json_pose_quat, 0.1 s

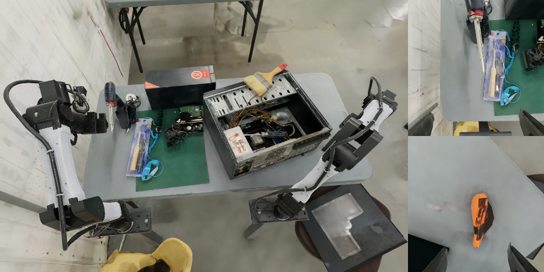R 271 -642 110, 11 -14 -98, -77 -64 0, 61. L 268 355 307, 46 -1 -89, -1 -100 0, 92. Camera -187 -2 979, 50 -3 -87, -7 -100 -1
{"right": {"position": [0.271, -0.642, 0.110], "rotation": [0.040, 0.903, -0.420, 0.080], "gripper": 0.061}, "left": {"position": [0.268, 0.355, 0.307], "rotation": [0.002, 0.972, -0.003, 0.237], "gripper": 0.092}}

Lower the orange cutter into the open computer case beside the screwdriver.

{"right": {"position": [0.269, -0.645, 0.076], "rotation": [0.035, 0.898, -0.434, 0.066], "gripper": 0.062}, "left": {"rotation": [0.002, 0.971, -0.003, 0.237]}}
